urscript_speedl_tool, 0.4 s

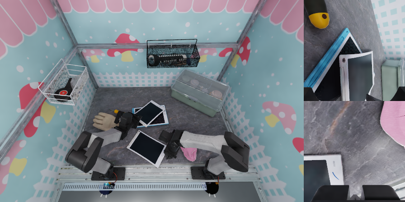R 95 854 203, -6 100 -1, 85 5 -52, 0. L -89 819 466, 24 55 80, 40 -81 44, 46. Camera 886, 0 79 62, 100 0 0

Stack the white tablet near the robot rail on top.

speedl(in_tool([0.000, 0.001, 0.001, -0.01, 0.00, 0.00]), a=5) # right
rq_move(255) # right
speedl(in_tool([0.009, -0.053, -0.058, 0.11, -0.05, 0.11]), a=5) # left
rq_move(98) # left
